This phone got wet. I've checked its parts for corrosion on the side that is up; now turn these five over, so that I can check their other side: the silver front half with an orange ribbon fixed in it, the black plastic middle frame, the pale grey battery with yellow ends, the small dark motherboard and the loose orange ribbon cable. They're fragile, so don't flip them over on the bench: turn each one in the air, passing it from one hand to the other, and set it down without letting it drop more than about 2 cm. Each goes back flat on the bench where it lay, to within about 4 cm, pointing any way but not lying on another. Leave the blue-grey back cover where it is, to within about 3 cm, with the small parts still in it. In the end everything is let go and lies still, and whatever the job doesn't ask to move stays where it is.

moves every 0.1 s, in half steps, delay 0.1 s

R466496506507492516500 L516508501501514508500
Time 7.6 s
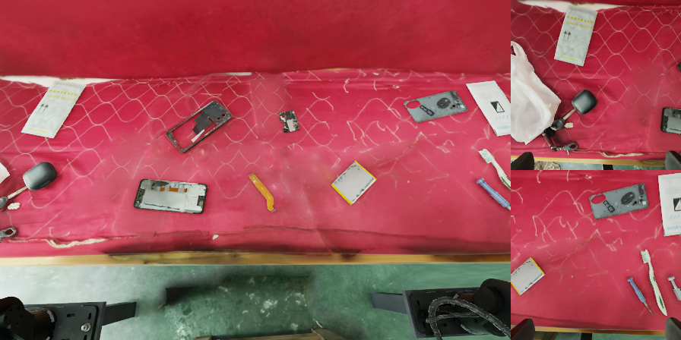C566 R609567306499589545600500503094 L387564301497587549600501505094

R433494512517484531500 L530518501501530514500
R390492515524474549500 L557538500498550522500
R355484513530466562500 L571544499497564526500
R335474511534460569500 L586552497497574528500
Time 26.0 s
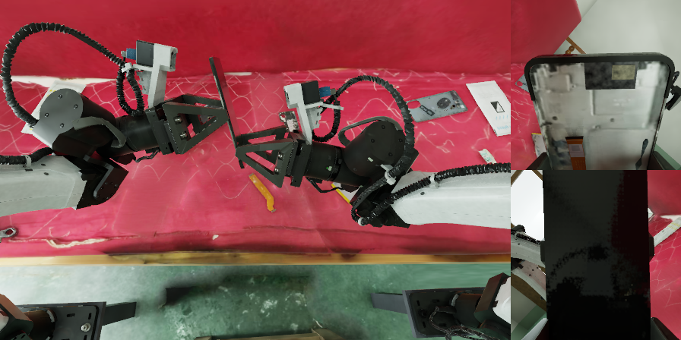C566 R493586298402488516503571570069 L491576307597482515499432427069

L502506502498500502490
L502506502
L502506500498500502504
L502506502
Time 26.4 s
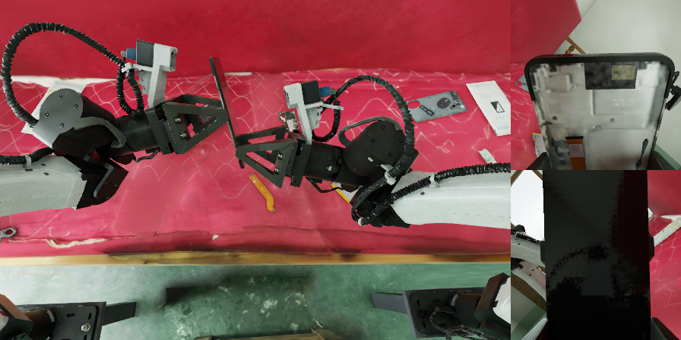C566 R493586298402488516503571570069 L491576307597482515499432427069

L502506502
L502506502498500502490
L502506502
R500500500500500500490 L502504500498500502526
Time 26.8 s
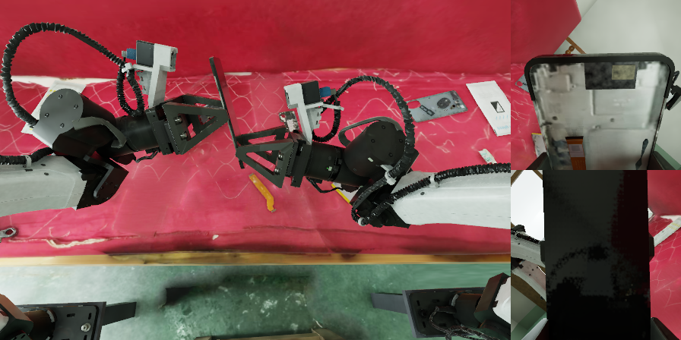C566 R493586298402488516503571571069 L491576307597482515499432427069

L500500500500500500526
L500500500500500500518
hold
R504508499500500488504 L475504490500504502500
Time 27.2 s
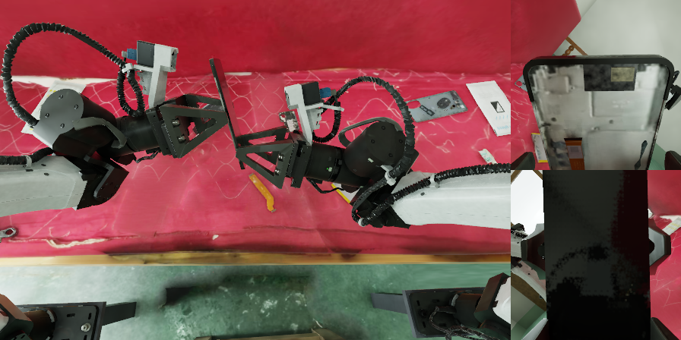C566 R493586298402488516503570571069 L491576306597482515499432427093

R511516498500502476500 L451508477499510504500
R500520500501506458490 L412522478489512516500
R489508502507512448490 L381524485482512523500
R477508494511512439490 L370508497486510530500
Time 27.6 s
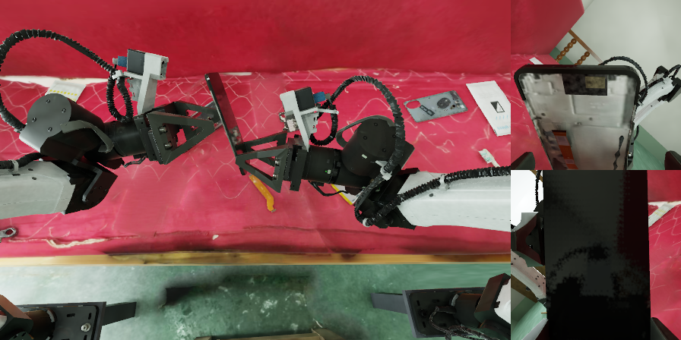C566 R494592297402502517514570570069 L483579305598487514501430429093

R469516490512512431504 L376504500490512535500
R468556488509514418500 L405516499491512537500
R473588491506514410490 L429522498490512535500
R477590490507514406490 L450526493488512532500
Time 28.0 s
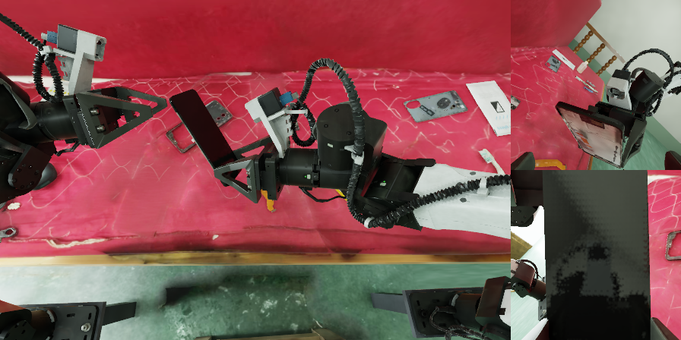C566 R486596293407532520535558574069 L464576309599501516513431429093

R479592490507514404490 L455530488486512530500
R488592488507514402504 L456546498484508534500
R495584485509514404500 L455560504481504537500
R499578486509514406490 L455566504480504545500
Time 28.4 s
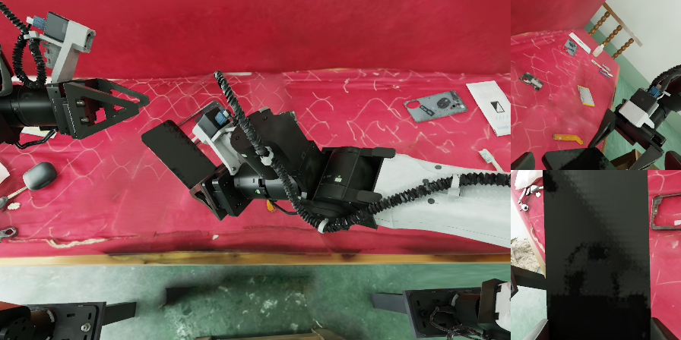C566 R477606289428565524556535575069 L457578312597518515523433429093

R502576486510514408490 L453576504477504551500
R496576491508514422490 L444582508478504565500
R491578496506514434504 L439582511482506576500
R491590504502512454500 L439588526484506589500
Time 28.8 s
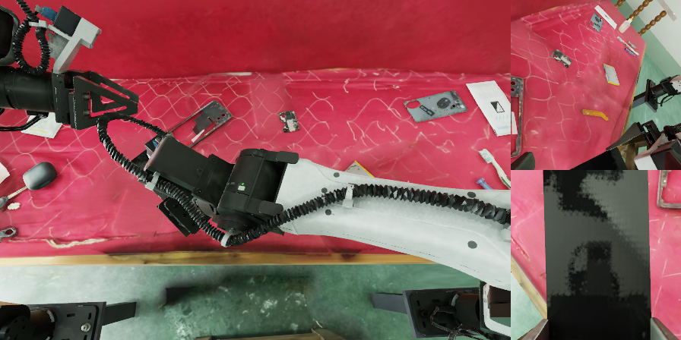C566 R467617286455585528565509576069 L452584317590542514539440430093

R490600512499512469490 L441594532485506597500
R506596513500512480490 L449598538484504601500
R505580515500512490490 L457598535484504601500
R504554513503512496504 L463596534482500598500
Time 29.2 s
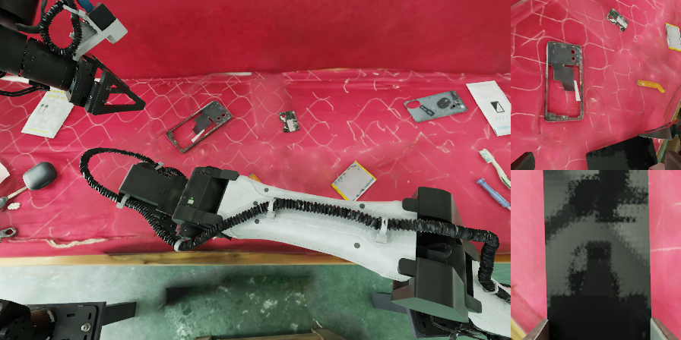C566 R464634286469591527565500576069 L446594328563577514561464429093

R501540514504512501500 L461592536483496596500
R504540513502512498490 L468582531485496585500
R510546512501510496490 L475572524485494572500
R514540511501510494490 L479556513485494552500
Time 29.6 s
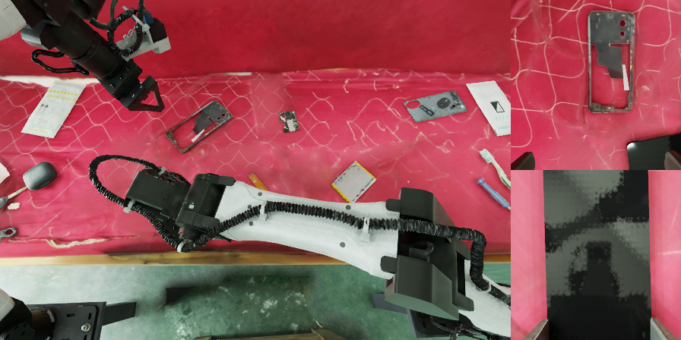C566 R463638286468590528565500576069 L447605337526596514567493427093

R521534508499510492504 L484542507487492538500
R520520504497508491500 L487512502493492517500
R516506499495504493490 L496484501500494500500
R516506499495504493490 L494484497498494498500
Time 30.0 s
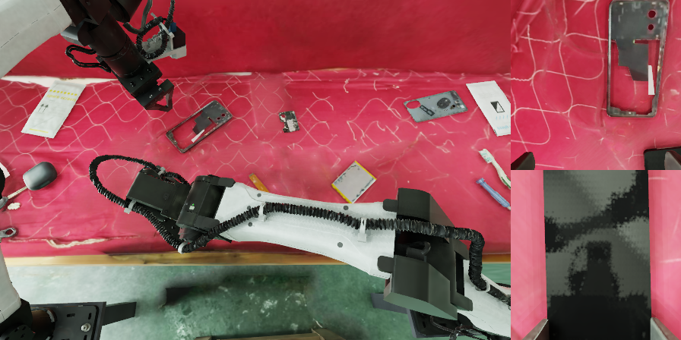C566 R462638287466589529566500575069 L448609342511598515567504426093

R518506499495506493490 L495488495496496497500
R518508499495506493504 L495488493496496497500
R518508499495506493500 L494490491494496497500
R518508499495506493490 L494494491494496499500
